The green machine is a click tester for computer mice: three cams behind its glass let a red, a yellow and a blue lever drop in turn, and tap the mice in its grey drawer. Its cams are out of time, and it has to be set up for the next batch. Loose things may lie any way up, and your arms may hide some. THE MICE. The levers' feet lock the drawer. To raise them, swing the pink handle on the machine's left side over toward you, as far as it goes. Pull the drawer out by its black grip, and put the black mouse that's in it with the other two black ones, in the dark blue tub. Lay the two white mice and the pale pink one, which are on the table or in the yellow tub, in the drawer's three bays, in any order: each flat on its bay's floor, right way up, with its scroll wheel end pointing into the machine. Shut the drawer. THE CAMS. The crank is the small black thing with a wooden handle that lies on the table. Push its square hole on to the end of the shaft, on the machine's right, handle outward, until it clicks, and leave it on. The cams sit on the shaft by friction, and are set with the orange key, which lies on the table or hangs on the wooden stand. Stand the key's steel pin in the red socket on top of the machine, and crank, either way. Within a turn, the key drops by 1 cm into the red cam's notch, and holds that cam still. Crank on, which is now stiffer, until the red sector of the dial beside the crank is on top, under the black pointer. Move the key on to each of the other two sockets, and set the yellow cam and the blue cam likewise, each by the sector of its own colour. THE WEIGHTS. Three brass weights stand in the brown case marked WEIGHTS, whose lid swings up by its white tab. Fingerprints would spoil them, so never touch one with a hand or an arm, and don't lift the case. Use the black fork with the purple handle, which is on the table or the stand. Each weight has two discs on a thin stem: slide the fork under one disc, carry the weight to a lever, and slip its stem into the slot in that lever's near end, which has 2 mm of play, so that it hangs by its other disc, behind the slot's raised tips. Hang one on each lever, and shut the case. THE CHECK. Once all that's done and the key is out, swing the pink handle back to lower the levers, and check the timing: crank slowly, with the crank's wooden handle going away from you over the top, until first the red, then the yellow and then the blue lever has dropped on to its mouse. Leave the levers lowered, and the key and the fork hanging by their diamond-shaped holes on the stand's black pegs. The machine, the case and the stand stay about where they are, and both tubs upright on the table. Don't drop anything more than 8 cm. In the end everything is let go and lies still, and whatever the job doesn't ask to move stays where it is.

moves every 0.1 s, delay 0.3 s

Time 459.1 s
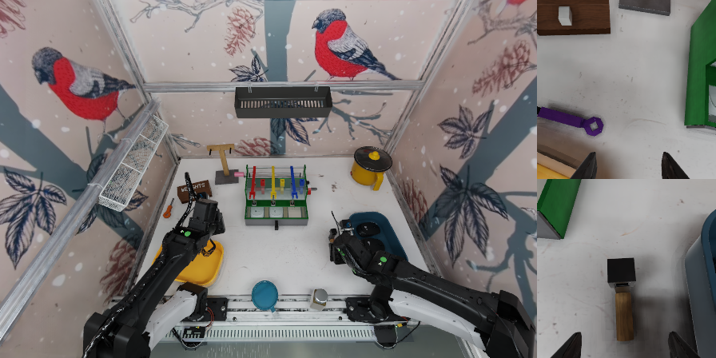C550 R568701337492572569599500511065 L443685350492575566597492522050

L461502539515518502500
L461503544518517504500
L461506549520516506500
L459508553522514508500
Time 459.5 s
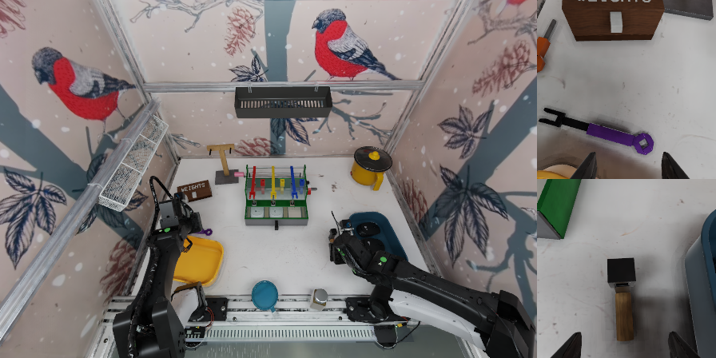C550 R568701337492572569599500511065 L421690356495574567598490520050

L458508556523512510500
L457507557524511512500
L455503551523510512500
L453497547522509512500
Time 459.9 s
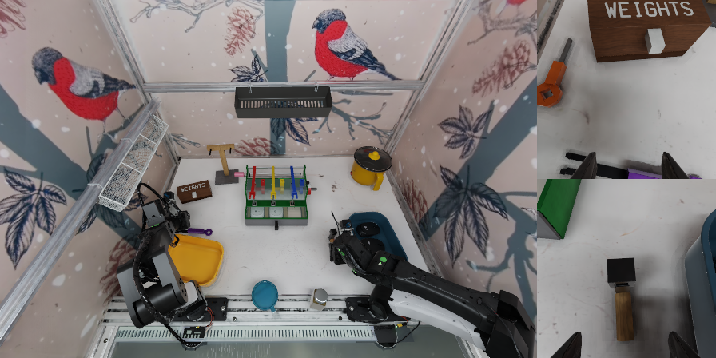C550 R568701337492572569599500511065 L407702366496569572598490514050

L455486538520508511500
L461483529517508510500
L477482520514508507500
L490485515511508505500
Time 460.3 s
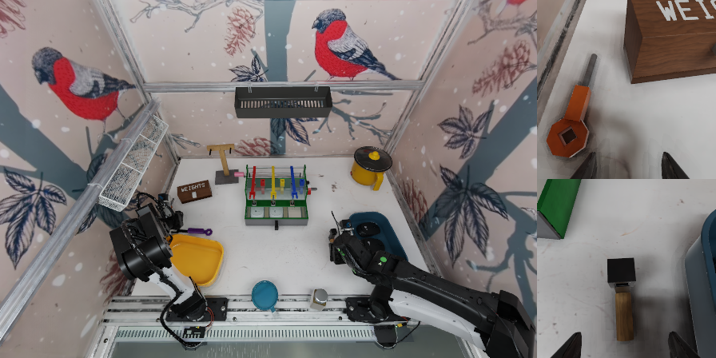C550 R568701337492572569599500511065 L394710374494563578599494513050

L500487513509508504500
L501488512507508503500
L501489511506507503500
L501490510506506502500
